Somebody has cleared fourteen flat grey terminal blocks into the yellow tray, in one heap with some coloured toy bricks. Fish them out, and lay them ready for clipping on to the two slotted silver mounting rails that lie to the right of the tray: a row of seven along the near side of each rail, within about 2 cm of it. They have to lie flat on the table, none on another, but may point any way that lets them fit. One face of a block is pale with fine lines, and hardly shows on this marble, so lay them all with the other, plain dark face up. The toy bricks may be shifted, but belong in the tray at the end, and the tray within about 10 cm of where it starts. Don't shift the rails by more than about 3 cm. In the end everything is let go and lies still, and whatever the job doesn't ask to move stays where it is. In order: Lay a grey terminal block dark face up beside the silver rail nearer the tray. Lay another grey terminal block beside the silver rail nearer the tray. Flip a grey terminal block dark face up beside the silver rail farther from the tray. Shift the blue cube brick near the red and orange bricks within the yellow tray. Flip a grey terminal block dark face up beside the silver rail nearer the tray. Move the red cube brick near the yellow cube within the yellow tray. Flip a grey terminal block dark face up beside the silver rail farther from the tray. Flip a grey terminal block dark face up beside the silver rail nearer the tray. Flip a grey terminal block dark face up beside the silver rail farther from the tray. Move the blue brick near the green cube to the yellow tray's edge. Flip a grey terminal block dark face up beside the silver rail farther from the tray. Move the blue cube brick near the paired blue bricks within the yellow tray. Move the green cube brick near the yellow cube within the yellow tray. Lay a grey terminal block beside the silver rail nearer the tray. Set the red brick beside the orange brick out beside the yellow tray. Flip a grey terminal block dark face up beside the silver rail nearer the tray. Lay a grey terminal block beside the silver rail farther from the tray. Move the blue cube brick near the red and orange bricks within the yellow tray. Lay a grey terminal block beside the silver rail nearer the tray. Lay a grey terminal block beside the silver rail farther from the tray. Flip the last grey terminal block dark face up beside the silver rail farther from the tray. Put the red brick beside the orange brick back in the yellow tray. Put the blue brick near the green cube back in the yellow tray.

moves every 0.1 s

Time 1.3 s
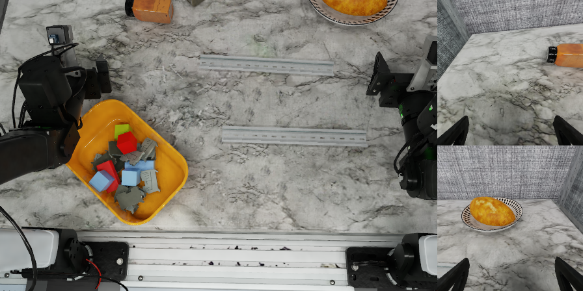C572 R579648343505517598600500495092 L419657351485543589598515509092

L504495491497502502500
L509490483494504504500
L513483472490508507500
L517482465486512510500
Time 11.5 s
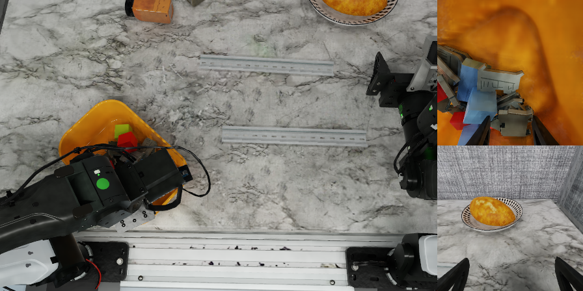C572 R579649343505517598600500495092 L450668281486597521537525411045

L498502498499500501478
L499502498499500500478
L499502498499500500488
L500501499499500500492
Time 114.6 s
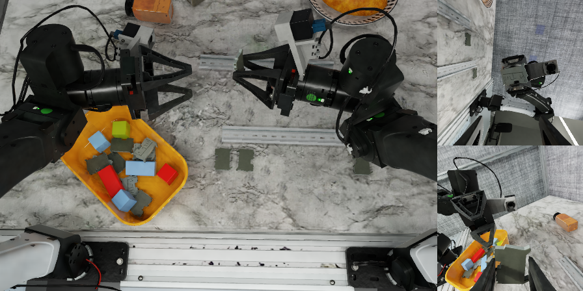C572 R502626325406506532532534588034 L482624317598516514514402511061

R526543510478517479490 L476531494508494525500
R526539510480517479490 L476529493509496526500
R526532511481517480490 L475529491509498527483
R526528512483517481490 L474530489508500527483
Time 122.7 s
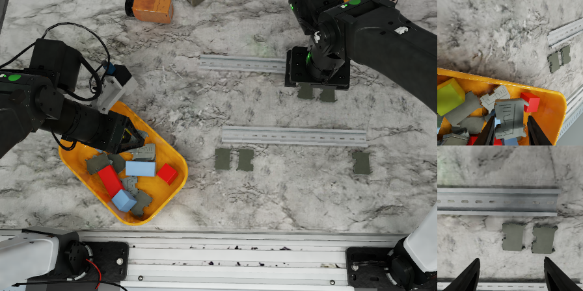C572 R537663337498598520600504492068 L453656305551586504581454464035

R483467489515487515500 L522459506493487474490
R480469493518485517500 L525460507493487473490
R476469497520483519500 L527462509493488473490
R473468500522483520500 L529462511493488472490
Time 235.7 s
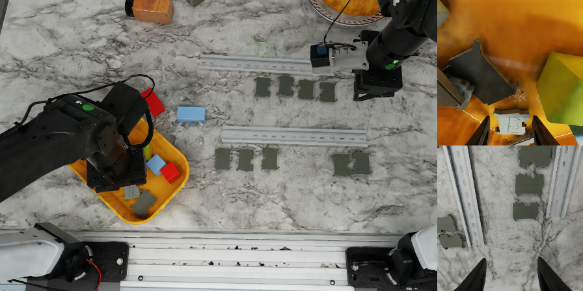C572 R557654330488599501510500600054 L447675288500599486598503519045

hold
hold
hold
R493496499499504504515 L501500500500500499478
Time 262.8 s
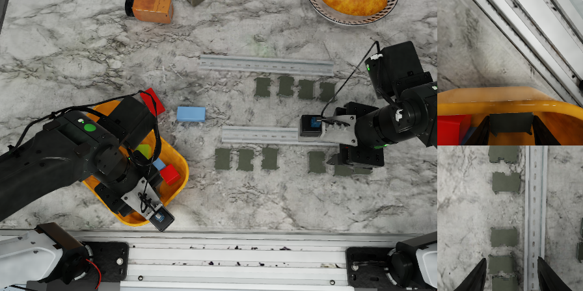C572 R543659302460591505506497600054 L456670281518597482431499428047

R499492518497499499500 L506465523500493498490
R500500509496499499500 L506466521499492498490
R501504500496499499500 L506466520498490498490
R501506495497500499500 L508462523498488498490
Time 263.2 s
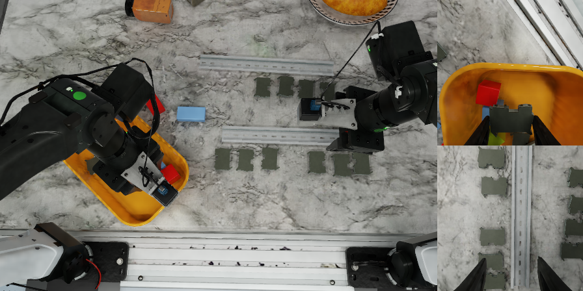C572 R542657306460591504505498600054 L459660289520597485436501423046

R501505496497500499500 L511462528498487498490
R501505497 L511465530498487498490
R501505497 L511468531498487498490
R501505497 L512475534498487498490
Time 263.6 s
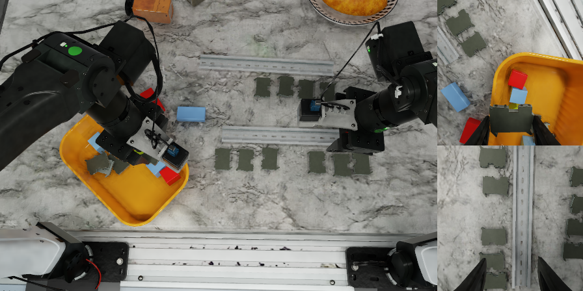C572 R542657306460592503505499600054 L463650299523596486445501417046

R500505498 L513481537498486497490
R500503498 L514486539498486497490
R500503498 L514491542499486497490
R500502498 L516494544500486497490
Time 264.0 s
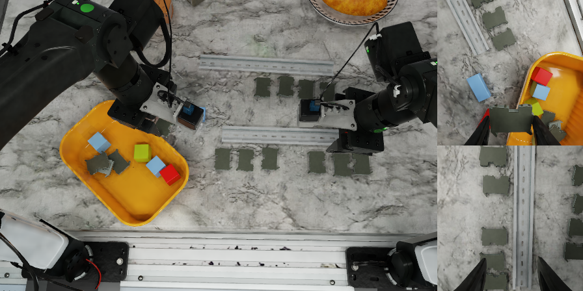C572 R542658306460592503505500600054 L468647311525596487455499411046

R500502498 L516497545501487497490
R501502498 L516504544501486496490
R501502498 L515509545502486496490
L515513545502486495490
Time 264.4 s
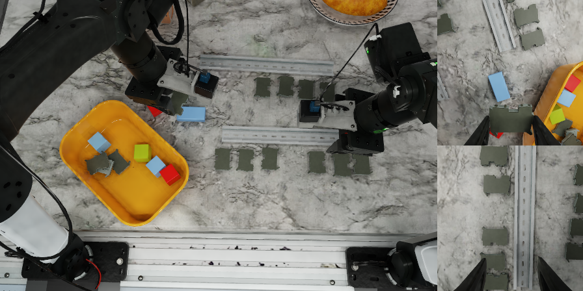C572 R543658305460592502505500600054 L472651322526596487466497406046

L515517546503486495490
L516520545504486495490
L515522544505486495490
L512512535505489495490
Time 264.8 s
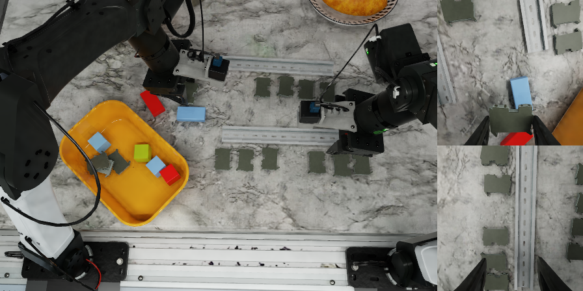C572 R543658305460592502505500600054 L476661332528595488477495403046

L512511533506490495490
L511509532506491495490
L512511532506491495490
L510511530505492496490
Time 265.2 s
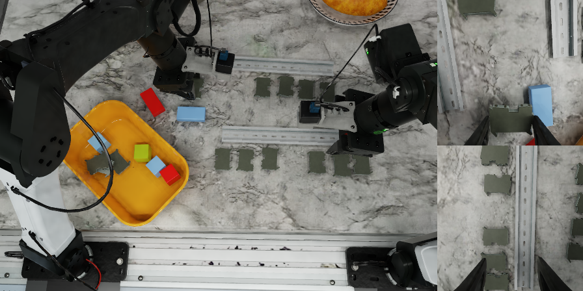C572 R543658305460592502505500600054 L478667337529595491484496401046

L509508527505493496490
L508503526505494496490
L507500522505495496490
L505500519505496496490
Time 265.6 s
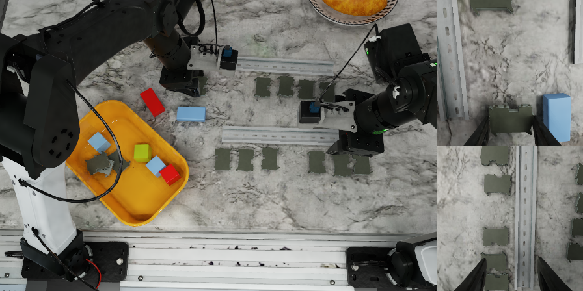C572 R543658305460592502505500600054 L480670340530595493488496401046

L504501516505497496490
L503503514504498496490
L502506512503498497490
L501508509502498497490
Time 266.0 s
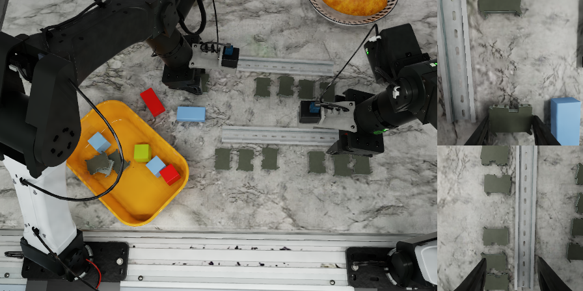C572 R543658305460592502505500600054 L481671342531595495489499401046

L500506508502498498490
L500503508502498498490
L500500509503498498490
L500500509502498498490
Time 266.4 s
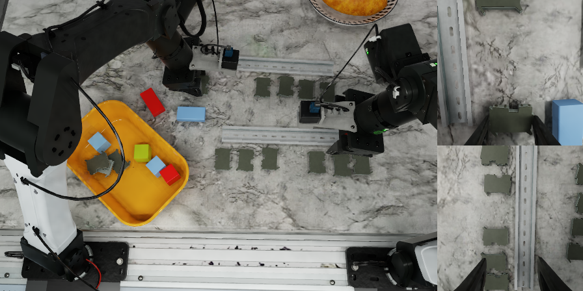C572 R543658305460592502505500600054 L481672341531595495489498401046

L500500508502498498490
L500500508502498498490
L500500507502499498490
L500500505
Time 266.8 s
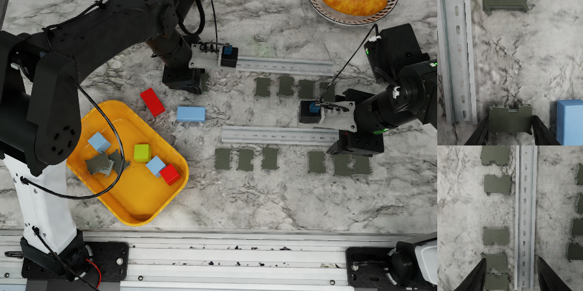C572 R543658305460592502505500600054 L481672343532595497490500400046

L501500503
hold
hold
hold
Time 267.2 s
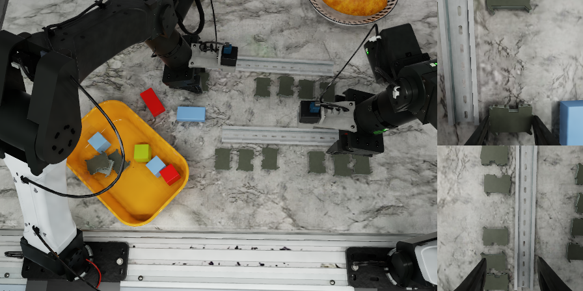C572 R543658305460592502505500600054 L481673343533594497490500400046

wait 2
L500504500
L500508500
L500508500
L499507499
L499505498499500500514
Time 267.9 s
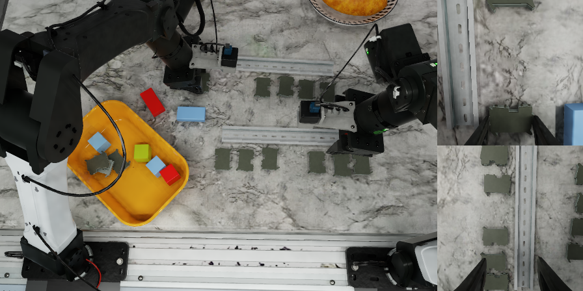C572 R543658305460592502505500600054 L481674344533594497490500400047

L499503498500500500509
L499502498500500500506
hold
hold
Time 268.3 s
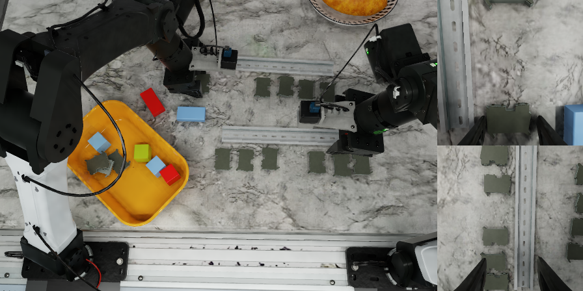C572 R543658305460592502505500600054 L481675343533594497490500400055

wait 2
L499492500
L498485500
L495471501
L494458502
L491452501
L487453497
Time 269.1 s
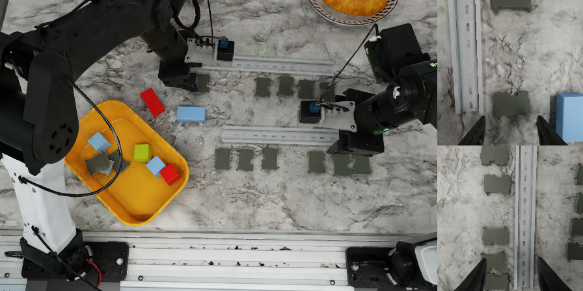C572 R543658305460592502505500600054 L479668344533594497491499400055

L479458486501495501500
L472463479500489503500
L476472480499489503500
L472478478499485505500
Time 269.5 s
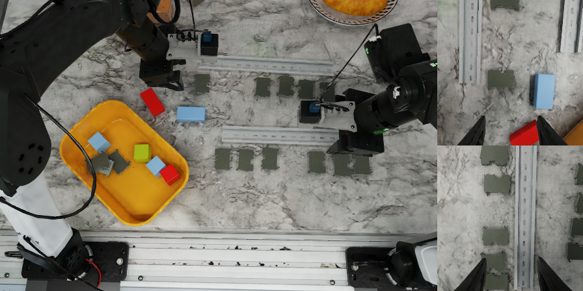C572 R543658305460592502505500600054 L472659339533594499499500400055

L469482478499482506500
L471487479499484506500
L469485481500482506487
L467486481501480507487
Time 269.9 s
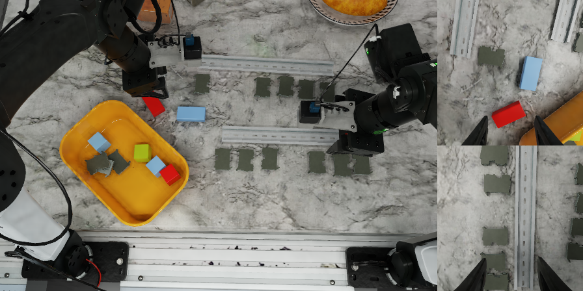C572 R543658305460592502505500600054 L464656332529596501515497401046

L470490482500483507493
L468490481500482507500
L466491480501480507500
L469494481500483507500
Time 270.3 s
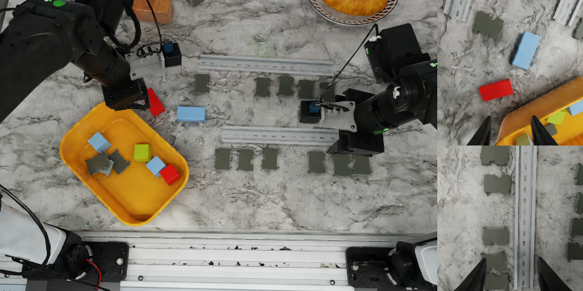C572 R543658305460592502505500600054 L454655325523597504532496405043

L467493480501482507500
L466494480501481507500
L470496481500483507500
L468494481500482507500
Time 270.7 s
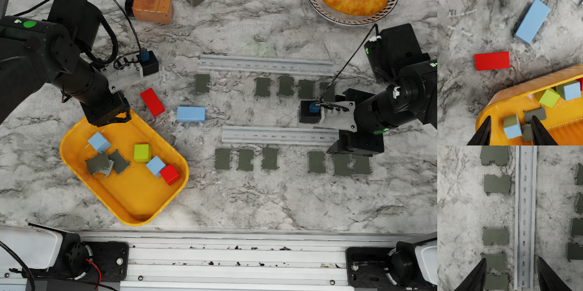C572 R543658305460592502505500600054 L445654319518598507548497412043

L467494480500482507500
L469496480499483507500
L471496480499484507500
L475496483500486506500
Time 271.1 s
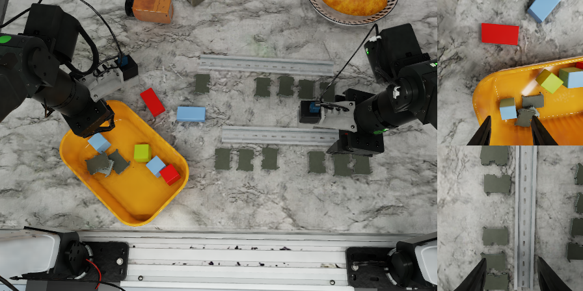C572 R543658305460592502505500600054 L437654314513599509562499421043

L476497483499488506500
L479496485499489506500
L482496488500491506500
L486498490500493505500
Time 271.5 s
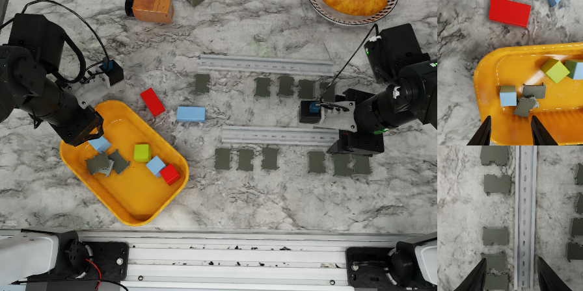C572 R543658305460592502505500600054 L432653311509599509569500428043

L489501492500496504500
L492503495500497503500
L494505497500498503500
L495505499501499503500
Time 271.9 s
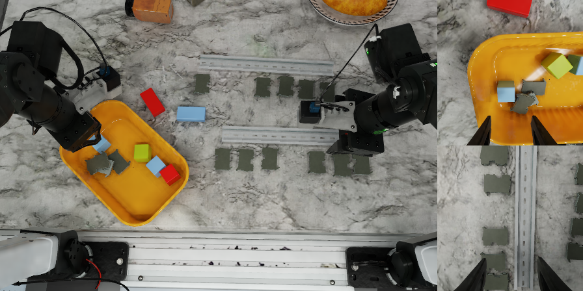C572 R543658305460592502505500600054 L431655308508599507571499429043

L495505501502499503500
L495503502502499503500
L495500502502499503500
L496498503502499503500
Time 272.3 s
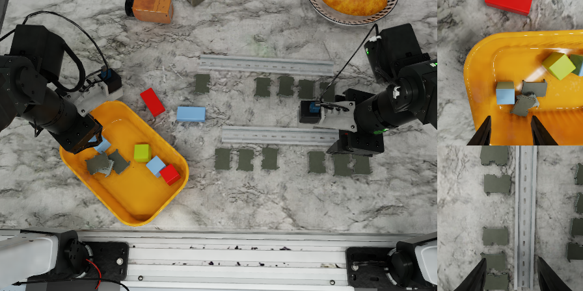C572 R543658305460592502505500600054 L431657308508599507571499429043

L495498502502499503500
L495498502502499503500
L495498502502499503500
L496498501501499503500
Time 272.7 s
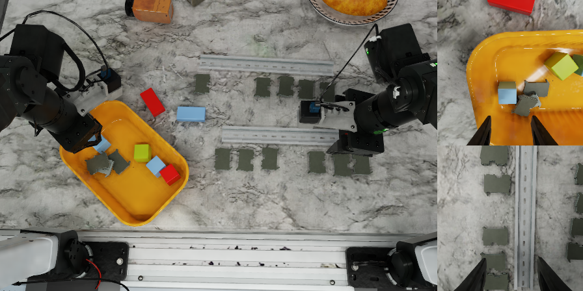C572 R543658305460592502505500600054 L430657309507599508571500430043

L497498501
L499498500
hold
L501498500
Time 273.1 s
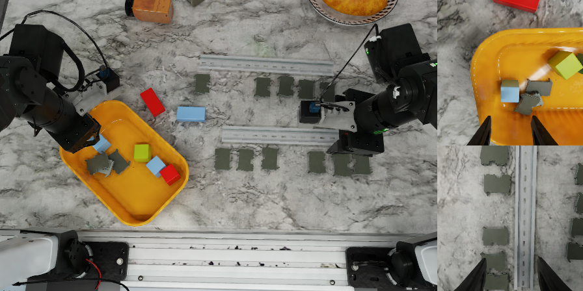C572 R543658305460592502505500600054 L430656309505600509572502430043

hold
hold
hold
L501508501500500500492
L501514502500500500492
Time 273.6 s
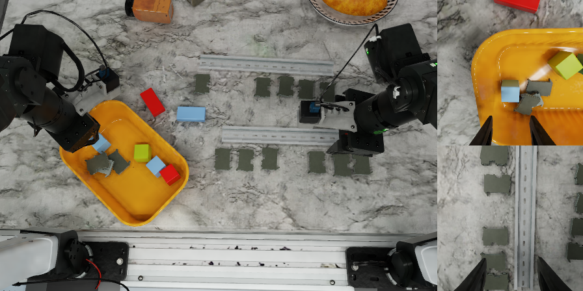C572 R543658305460592502505500600054 L429657309505599509572502431038

L500519502499499500495
L500520502
L500515503
L500514503
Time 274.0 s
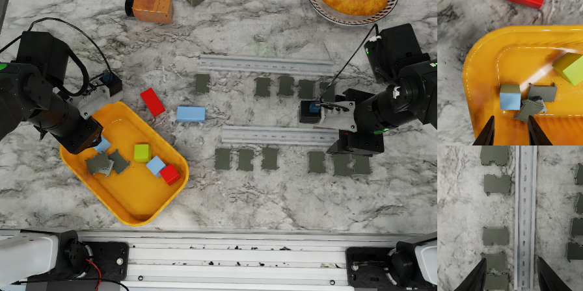C572 R543658305460592502505500600054 L429661309505599509572502431035

L500513502
L500515501
L500515500
L500515501498500501500
